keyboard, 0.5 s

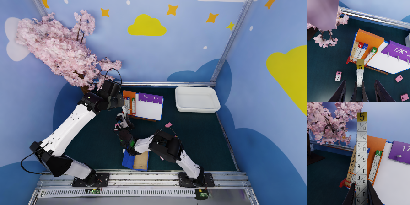R -177 720 472, -12 -6 99, 98 -15 11, 16. L -202 588 492, 5 72 69, 98 -17 10, 44. Camera 894, 1 78 63, 100 -1 0

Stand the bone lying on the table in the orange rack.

R> d1 r15 s15 x16
